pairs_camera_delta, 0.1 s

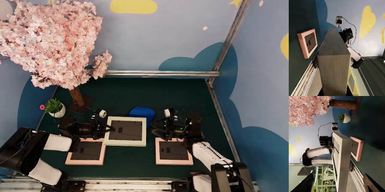R 47 154 752, -98 -9 18, 10 58 81, 83. L -162 164 755, 100 2 -1, 0 -62 -79, 19. Camera 868, 0 -64 -77

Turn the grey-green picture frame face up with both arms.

R: position x=-5 y=+7 z=+10 rotation rx=-5.5 ry=-4.0 rz=+5.0 grip=+1 | L: position x=-3 y=+7 z=+2 rotation rx=-2.4 ry=-0.4 rz=+0.3 grip=-19
